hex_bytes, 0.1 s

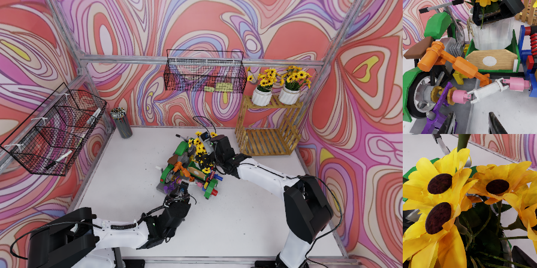R 31 666 512, -44 62 65, 82 -1 57, 84. L -65 711 355, 18 31 93, 94 24 -26, 33. Camera 818, 2 72 70, 100 -2 0

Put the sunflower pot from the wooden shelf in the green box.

7EF8048238098207F6894800800800800800800AA2
